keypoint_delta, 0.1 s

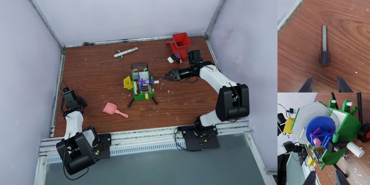R 133 760 485, -89 45 3, 40 77 50, 26. L -397 886 392, -36 76 54, 82 -1 57, 34. Camera 936, -2 89 46, 100 2 0

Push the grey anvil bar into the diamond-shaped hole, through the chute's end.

R500500500500500500500500500 L500504499501498504494498499
